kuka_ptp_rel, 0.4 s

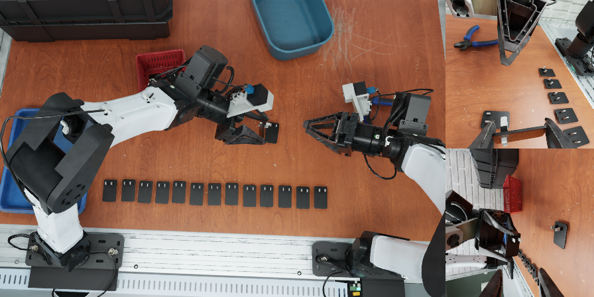R joints -9 83 31 -14 -70 20, 263 -183 112, 28 91 -32, 0 -33 -94, 38. L joints -38 113 64 1 55 31, 260 -81 96, -21 -88 -43, -97 14 18, 49. Camera 8 4 855, 26 -1 -96, 4 -100 2

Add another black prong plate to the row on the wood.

R: PTP_REL {A1 3.47, A2 4.61, A3 -3.41, A4 19.30, A5 -3.81, A6 12.55}
L: PTP_REL {A1 1.56, A2 3.31, A3 -4.85, A4 18.80, A5 7.53, A6 -3.36}
L: GRIP(43.1)
